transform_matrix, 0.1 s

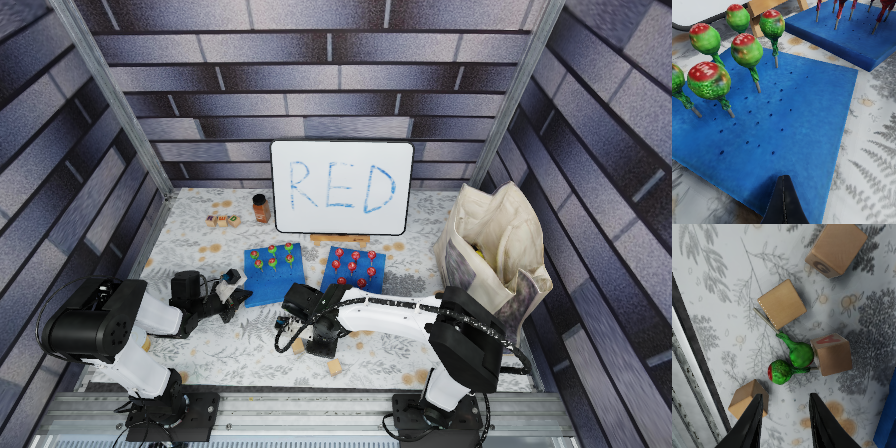R 139 -35 72, 7 14 -99, 98 -18 4, 35. L 292 181 30, 54 -68 -50, -80 -60 -5, 0. Camera -142 -76 873, 64 0 -77, 0 -100 0
right matrix: 0.168 0.983 0.069 0.139 0.974 -0.177 0.143 -0.035 0.153 0.043 -0.987 0.072; gripper: 0.035
left matrix: 0.270 -0.796 0.542 0.292 -0.421 -0.603 -0.677 0.181 0.866 -0.045 -0.498 0.030; gripper: 0.000

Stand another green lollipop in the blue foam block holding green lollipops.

right matrix: -0.179 0.983 0.049 0.133 0.979 0.172 0.111 -0.043 0.101 0.068 -0.993 0.069
left matrix: 0.327 -0.792 0.515 0.283 -0.426 -0.610 -0.668 0.183 0.844 -0.001 -0.537 0.019
